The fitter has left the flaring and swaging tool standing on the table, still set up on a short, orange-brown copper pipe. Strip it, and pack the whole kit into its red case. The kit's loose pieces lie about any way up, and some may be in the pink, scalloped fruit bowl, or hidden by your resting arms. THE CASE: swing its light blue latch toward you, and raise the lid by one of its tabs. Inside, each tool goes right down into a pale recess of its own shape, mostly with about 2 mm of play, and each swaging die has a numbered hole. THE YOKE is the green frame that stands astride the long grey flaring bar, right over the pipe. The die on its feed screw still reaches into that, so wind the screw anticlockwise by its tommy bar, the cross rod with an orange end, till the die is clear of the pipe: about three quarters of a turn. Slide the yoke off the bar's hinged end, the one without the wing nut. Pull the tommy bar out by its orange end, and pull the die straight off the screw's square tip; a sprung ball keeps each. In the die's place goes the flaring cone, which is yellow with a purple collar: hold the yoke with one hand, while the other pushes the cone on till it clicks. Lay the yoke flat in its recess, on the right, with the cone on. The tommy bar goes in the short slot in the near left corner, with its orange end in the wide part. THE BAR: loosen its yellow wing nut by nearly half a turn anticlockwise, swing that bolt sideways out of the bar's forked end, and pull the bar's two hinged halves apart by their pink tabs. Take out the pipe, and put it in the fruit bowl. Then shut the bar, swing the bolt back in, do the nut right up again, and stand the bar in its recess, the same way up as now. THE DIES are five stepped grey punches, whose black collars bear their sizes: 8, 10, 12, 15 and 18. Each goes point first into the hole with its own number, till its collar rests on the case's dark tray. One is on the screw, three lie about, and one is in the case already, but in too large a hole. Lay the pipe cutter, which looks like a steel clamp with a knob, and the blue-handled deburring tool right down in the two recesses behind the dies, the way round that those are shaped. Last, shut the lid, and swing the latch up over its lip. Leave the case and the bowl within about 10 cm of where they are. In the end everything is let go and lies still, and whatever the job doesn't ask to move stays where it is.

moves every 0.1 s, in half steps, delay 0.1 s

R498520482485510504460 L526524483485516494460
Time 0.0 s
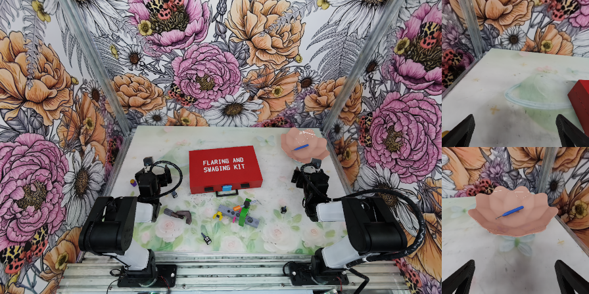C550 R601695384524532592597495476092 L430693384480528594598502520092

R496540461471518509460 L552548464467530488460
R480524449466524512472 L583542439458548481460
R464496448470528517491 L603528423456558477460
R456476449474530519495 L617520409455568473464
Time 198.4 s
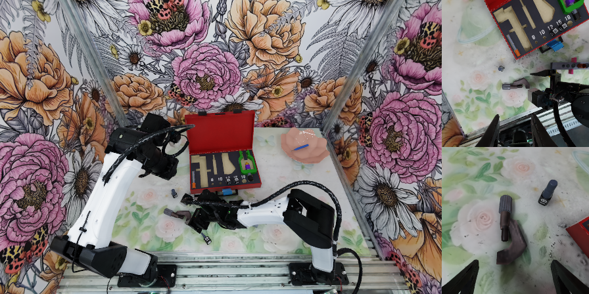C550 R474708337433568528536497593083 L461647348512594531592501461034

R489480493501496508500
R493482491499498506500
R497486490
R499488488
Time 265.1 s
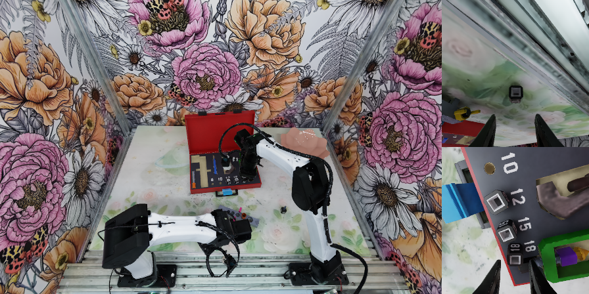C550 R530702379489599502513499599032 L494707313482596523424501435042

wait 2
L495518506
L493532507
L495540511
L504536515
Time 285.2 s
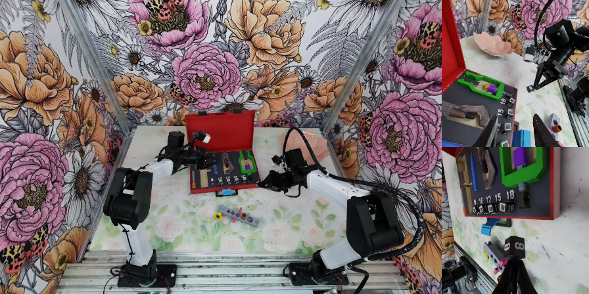C550 R546695365436573523576564510007 L501675384597521514522461411038

R412426550611424531495 L506506501496506498500
R412434546609424531494 L504506500
R415440541607424530494 L502506498
R417434537609424531494
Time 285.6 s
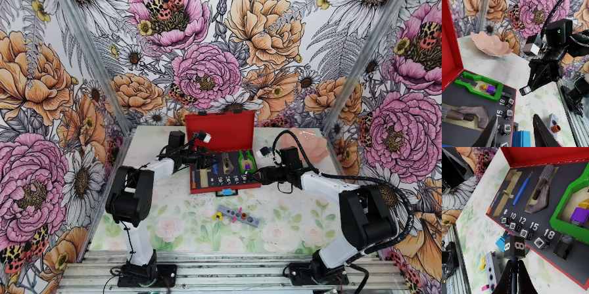C550 R534690373419553526556556560007 L502675385597520512519459411038

R417424539613424533494
R419418537615424533494
R421422541609430533494
R425430544603434530494
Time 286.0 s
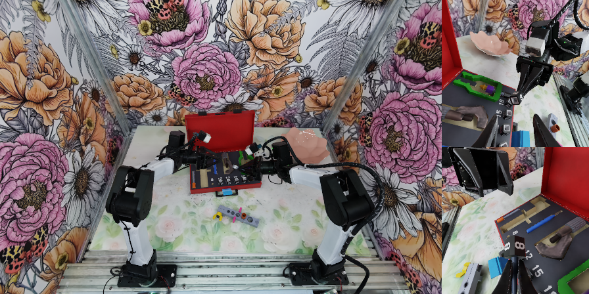C550 R522686381407533515525527593007 L502675385597520511519459411038

R451446527576454523494
R475458505551470516494
R494470485529482511494
R497474488521486510494
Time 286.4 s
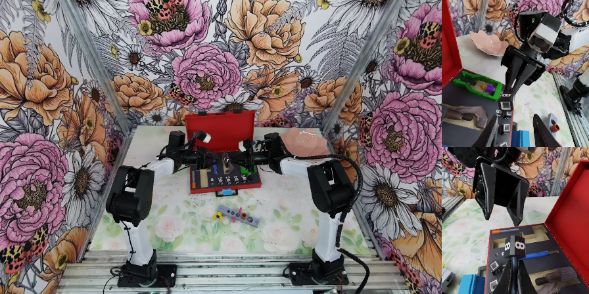C550 R515682387403523505505499600007 L502675385597520511519458411038

R497474492517488508494
R497478492515490508494
R498480496511492505494
R500484498507496505494
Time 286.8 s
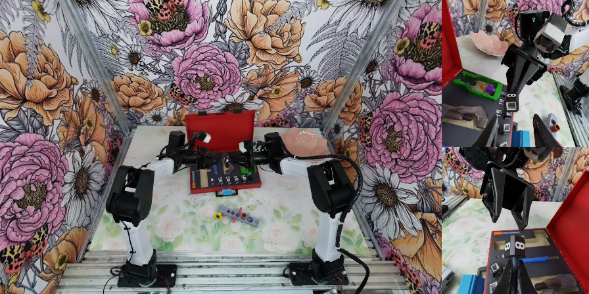C550 R515681386402520502501494600007 L502675385597520511519459411038

R500490500
R500494500
hold
hold
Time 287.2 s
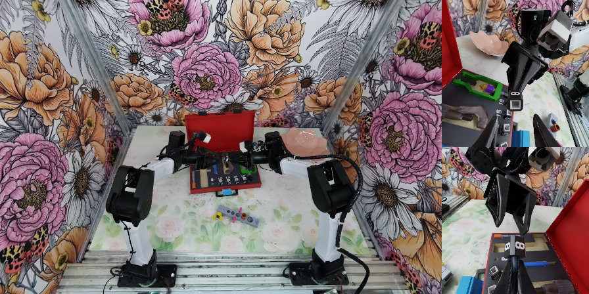C550 R514679385402518501499490599007 L502675385597520511519459411038

hold
L514502502
L524504503500498500500
L532506504
L530504505
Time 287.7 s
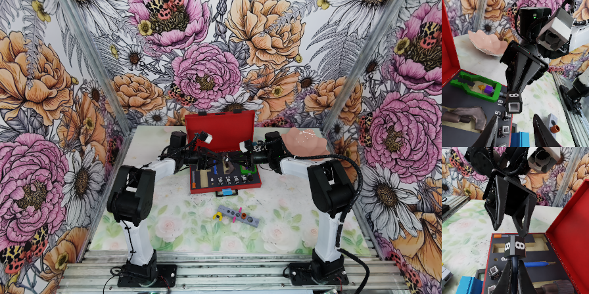C550 R514679385402518501499490600007 L504676384597520510518458411038

L521504508500494498500
L515504510500492498500
L515506510500492498500
L515510506500494500500
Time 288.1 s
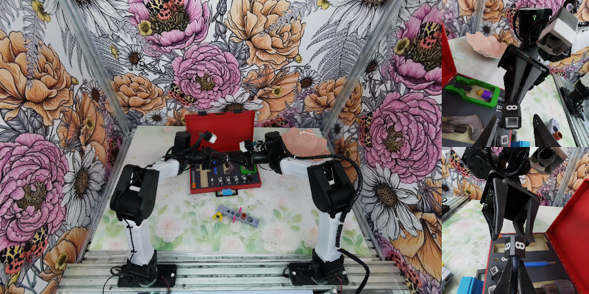C550 R514679385402518501499491600007 L508675385598519511518459410038

L516514502498494500500
L510516501496494502500
L504514502496494502500
L500512502496496502500
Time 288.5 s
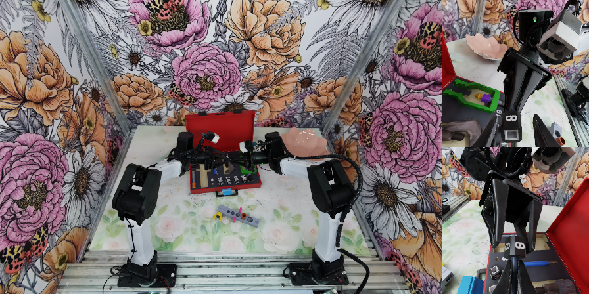C550 R514679385402518501499491600007 L510676385598518512518460410038

L500512502
L500512500
L498510500
L498508500
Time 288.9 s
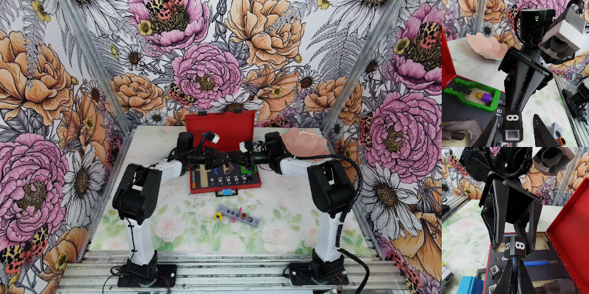C550 R514679385402518501500491600007 L510676386598519512519459411038

L500506500
hold
hold
hold
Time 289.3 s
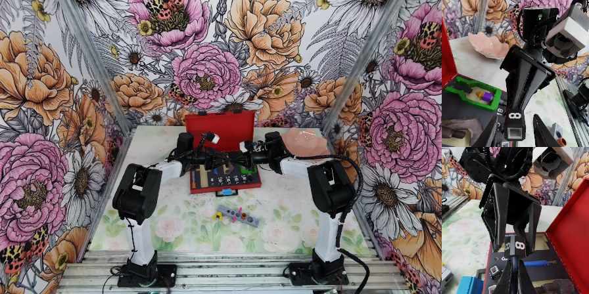C550 R514679385402518501500491600007 L510677386597519513520459411038

L500502498500500500462
L500500498500500500462
L500500498500500500481
L500500498500500500481
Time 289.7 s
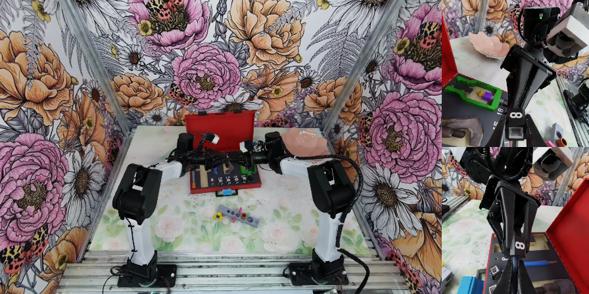C550 R514679385402518501500491600007 L510677386597519513520458411020

L500500498500500500481
hold
hold
hold
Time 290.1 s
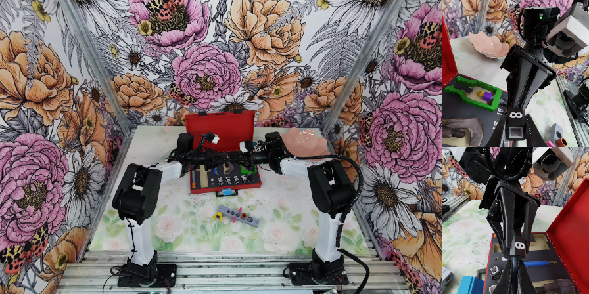C550 R514679385402518501500491600007 L510677386597519513520458411020

hold
R500500502502500500518
R502500502500500500518
R500500502500500500514
L500496502
L498494502
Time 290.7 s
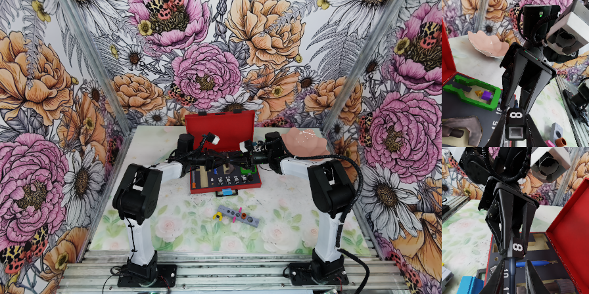C550 R514679385402518501500491600024 L511678385597519513520458412020

L498494502
R500502498 L498496502
R501504494498496500500 L498494502
R523508497494500495500 L498494502
R542514499491504493500 L500494502
R575510492484516484500 L498502502500498502490
R602506487481530476500 L496510500496498504490
R609510458468544460500 L490520497490494513490
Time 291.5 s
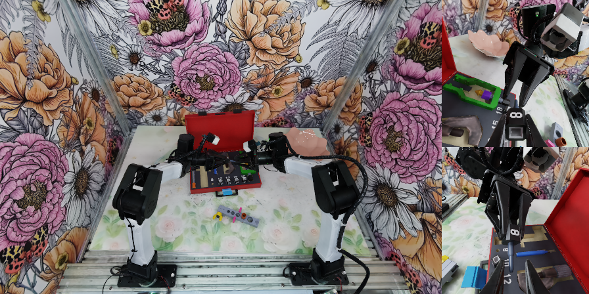C550 R521680386403523506505496600024 L510678385597520513521457412020

R604520433459554449500 L487526492485490522490
R608532416448564440500 L477524489482486538490
R614542404443570433500 L467510488484482549490
R624546401437578431500 L456506483483478562490
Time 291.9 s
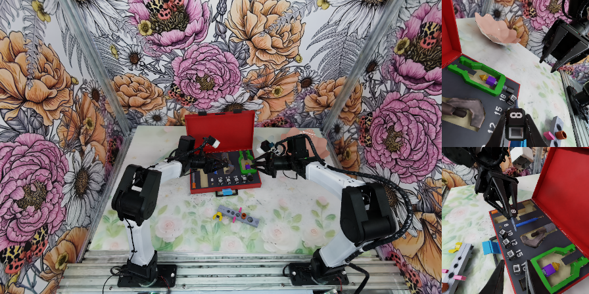C550 R538676376415546527532504595024 L508684384593533516531453417020

R631548396434582428500 L447518472479476576490
R635546393432586428500 L438534461472472589490
R638544387432588428500 L427544451464470601490
R619522405443580435500 L421544451464466605490
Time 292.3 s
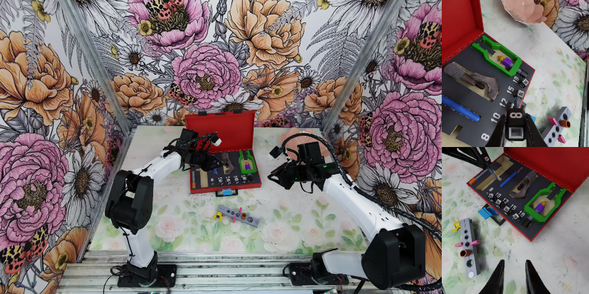C550 R555676362448576539568509573024 L502684383574564522555462425020

R606500421456572443500 L417538450466464607490
R572498448470550460500 L436548465471468595490
R548504467481532476500 L454564479474472586490
R529510479487518486500 L462586480477480564490
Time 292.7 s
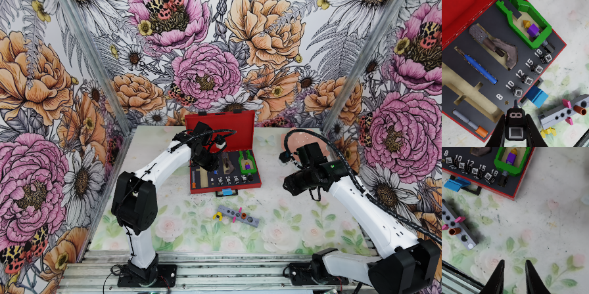C550 R568675352480592534588501548024 L497684379535591522575486436020

R513506489493510493500 L465590474481488546490
R505502494496506496500 L470566477487492529490
L479548486492496517490
L487534492495496511490
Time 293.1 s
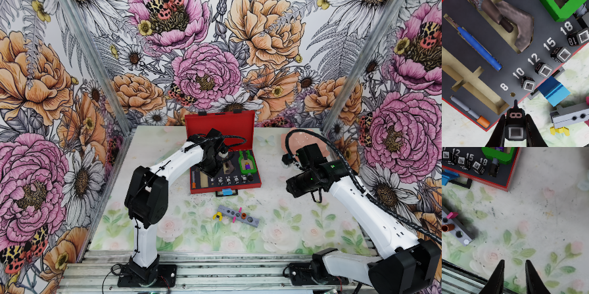C550 R570676350486594532590499543024 L495694376515598516579498439020

L489528495495496507490
L493524495495496506490
L494522495495496506490
L494520495495496506490
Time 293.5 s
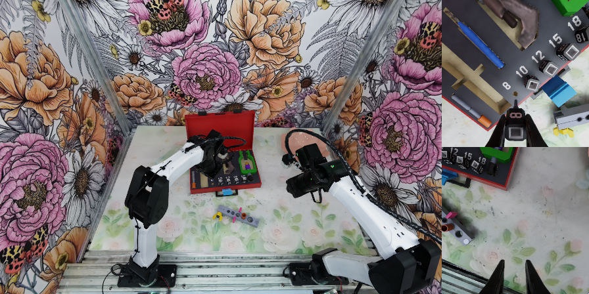C550 R570676350487594532591499542024 L494695376513598516579499439020

L494520495495496506490
L496520496496498504490
L496516496
L500508498
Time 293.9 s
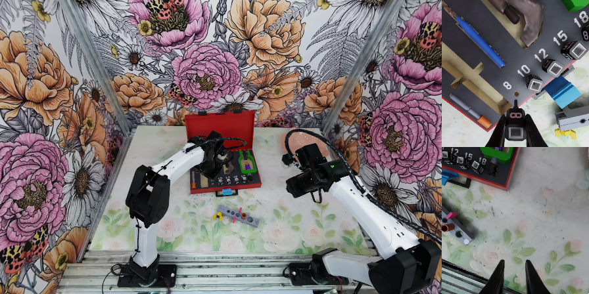C550 R570676350487594532590499543024 L493697375511598515580500440020

hold
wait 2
L502502500500502502490
L504508500502502502490
L504512500502504502490
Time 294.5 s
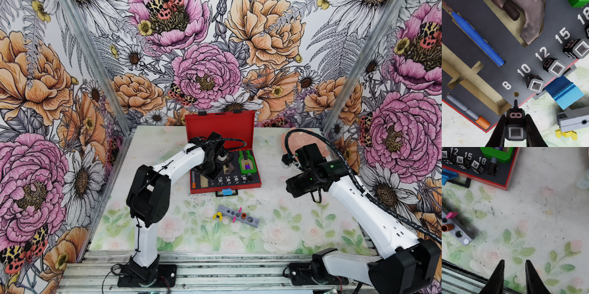C550 R570676350487594531590499543024 L493698375511598514580500440020

L504514500504506502490
L502510500
L500506502
hold
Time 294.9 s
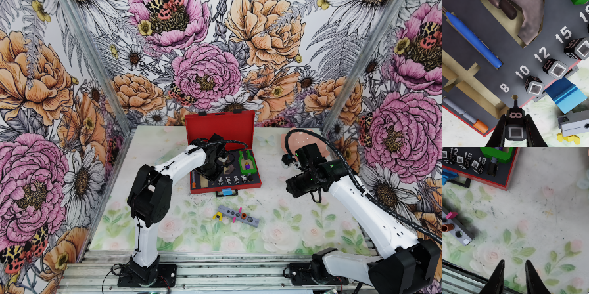C550 R570676350487594531590499543024 L494700375510598515579501439020

hold
hold
hold
L496504502
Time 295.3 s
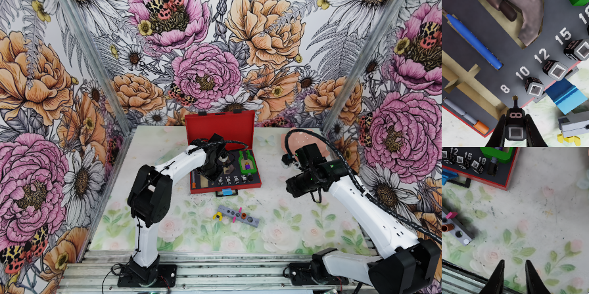C550 R570676350487594531590499543024 L494700375510598515579502439020

L494506503
L494508503
L496512502
L498514500
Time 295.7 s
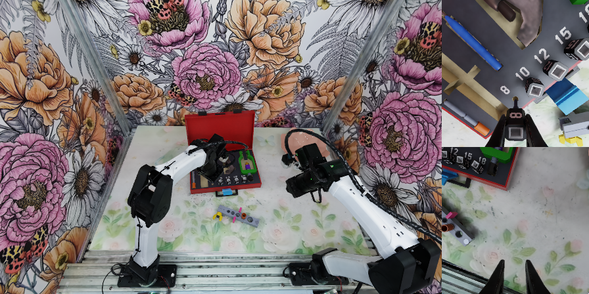C550 R570676350487594531590499543024 L494700375510598515578502437020

L498514500
L498512502
L498512502
L498508502
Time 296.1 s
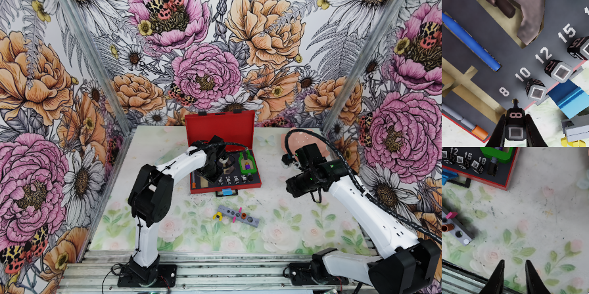C550 R570676350487594531590499543024 L494702375510598515578502437020

L498506500
hold
hold
hold
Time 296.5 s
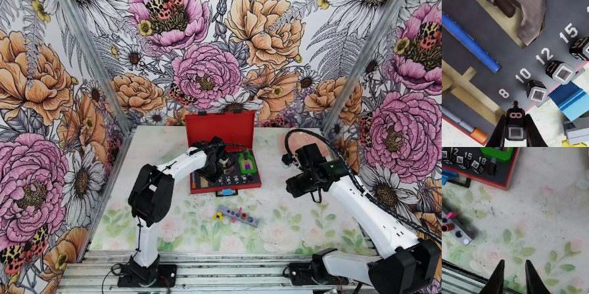C550 R570676350487594531590499543024 L494703375510598515578502437020

hold
L496506500
L498510500
L498516502
L500516504
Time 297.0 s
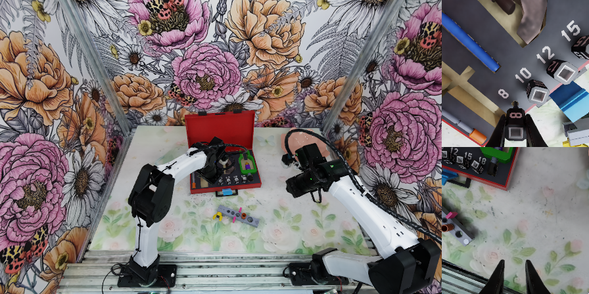C550 R570676350487594531590499543024 L494704375510598515578502437020

L500518504
L500518504
L498518502
L498518502
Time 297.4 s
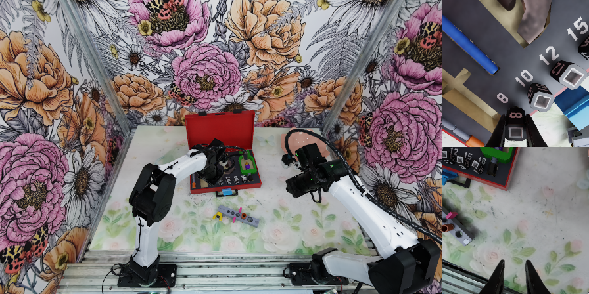C550 R570676350487594531590499543024 L494707375510598515578502437020

L500514502
L500508502
L500504502
hold
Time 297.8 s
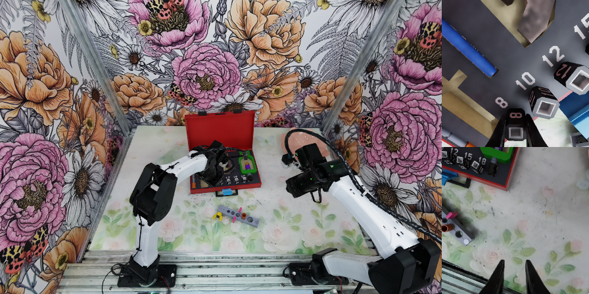C550 R570676350487594532590499543024 L494709375509598515578502437020

hold
L498500500500500500514
L498500500500500500512
L498500500498500500510
hold
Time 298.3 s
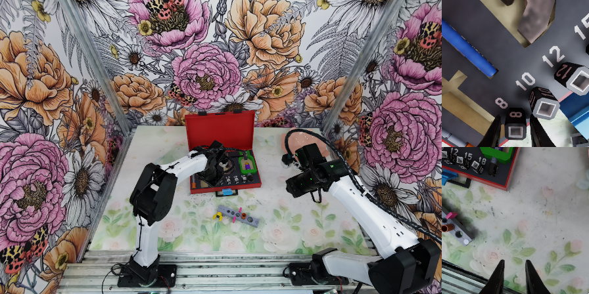C550 R570676350487594532590499543024 L494709375510598515578502437031

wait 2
L496498496498500502500
L495500489496500504500
L493478493498488504500
L492458497500478504500
L509436477504446502524
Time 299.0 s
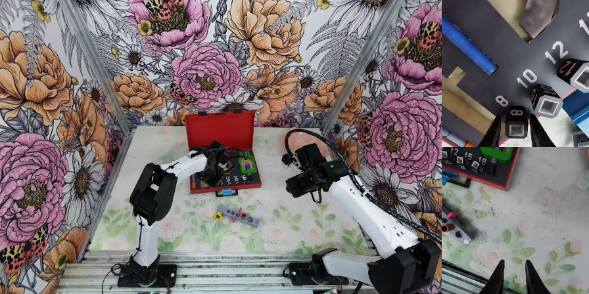C550 R570676350487594532590499543024 L493709374508599514579502438031

L527420455508418501524
L538418428510396501513
L548414415514384498500
L543426418516374498500
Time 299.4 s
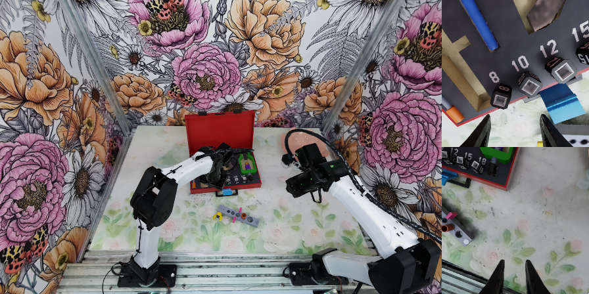C550 R570676350487594532590499543024 L498703367500599515595505468054

L537442424516366498500
L531460425514364498500
L529474421514364500500
L537496426512370499500
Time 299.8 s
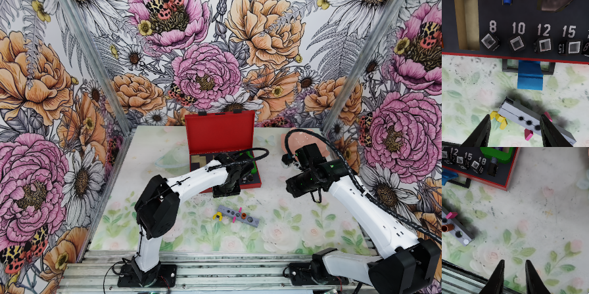C550 R570676350487594532590499543024 L508696353492598519597503524054

L544512429510376499500
L527534443507400505500
L503546454507420509500
L487530474505446509500
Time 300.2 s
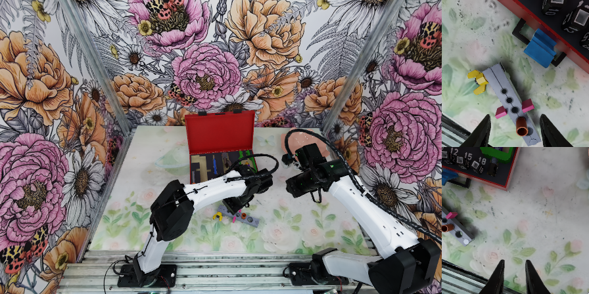C550 R570676350487594532590499543024 L518700342485598515572500569054

L479514488505466509500
L483502494505482507500
L483500494503490508500
L483500494503494508500
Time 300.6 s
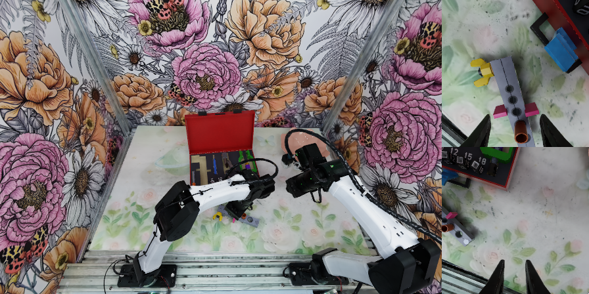C550 R570676350487594532590499543024 L518703341482597514560500580054

L483498494501496508500
L482500496501498508500
L486498496499500506500
L490498497
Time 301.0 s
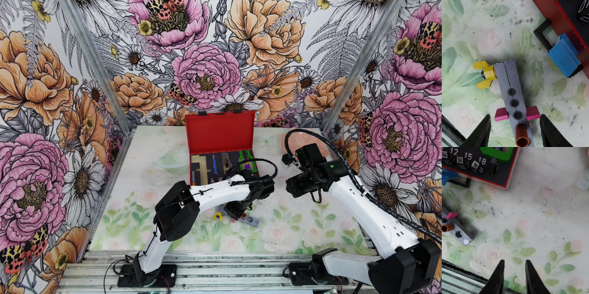C550 R570676350487594532590499543024 L516703341480597514558500582054

L496498498
hold
hold
hold
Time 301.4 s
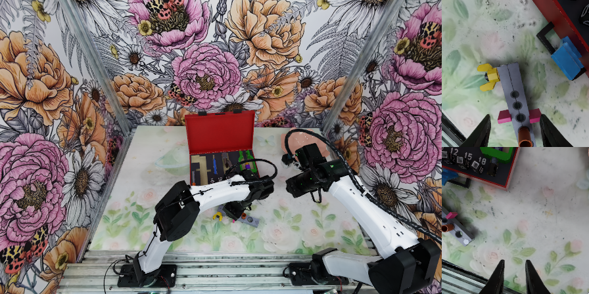C550 R570676350487594532590499543024 L515703340478597514558501582054

hold
L496514504500498500495
L493528505500498500495
L493538507
L501536510502498496500
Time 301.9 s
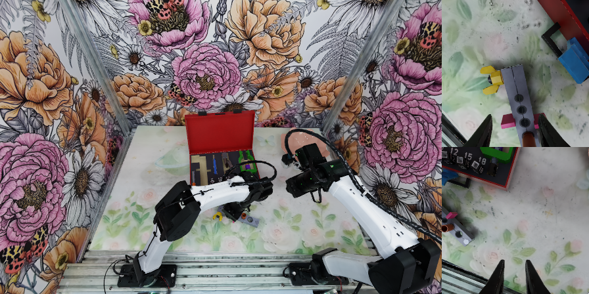C550 R570676350487594532590499543024 L513705339476596513558503582050

L504530515505496494500
L506522517505496494500
L506522515503496494500
L506522515503496494500
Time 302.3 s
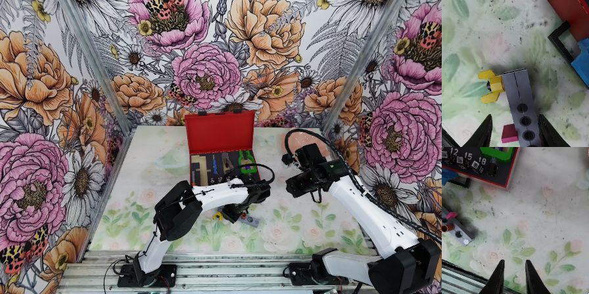C550 R570676350487594532590499543024 L513709340476596513557503582050

L505526513
L503526512
L505524511
L505520511
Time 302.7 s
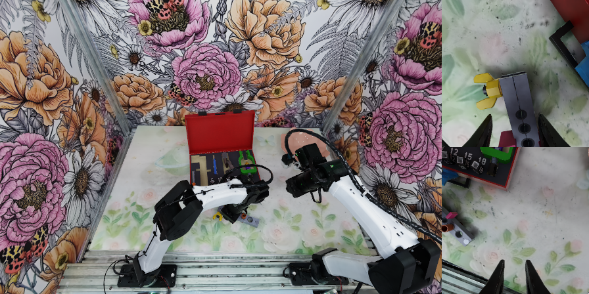C550 R570676350487594532590499543024 L512711340477596513556502583050

L507514509
L507512509
L505512509
L505512509
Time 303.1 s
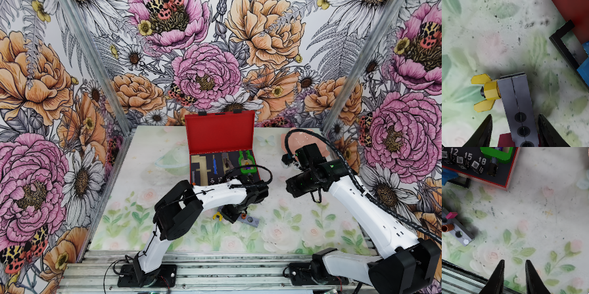C550 R570676350487594532590499543024 L512712341477596513556502583050

L503510506
L504506502
hold
hold
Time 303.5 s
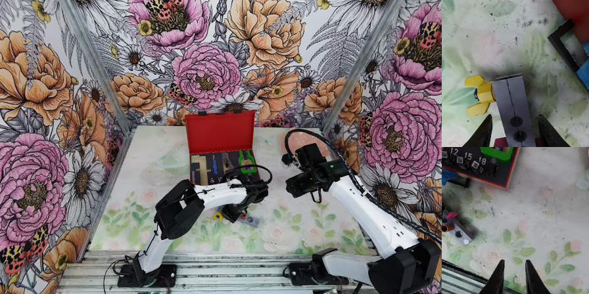C550 R570676350487594532590499543024 L513713342478597514556501583050

L500500500500500502460
L500500498500500502460
L500500498500500502467
L500500498500500502467
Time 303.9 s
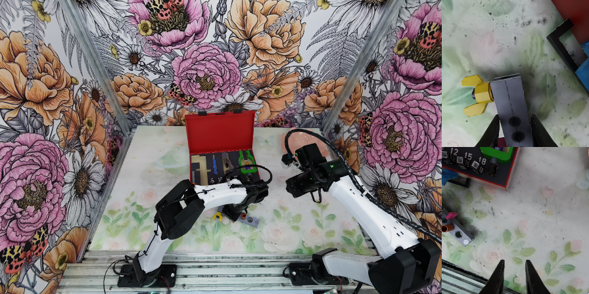C550 R570676350487594532590499543024 L513713342478597514555500583034

L498500498500500502467
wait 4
L500500502500500502514
L502500504
L505500513
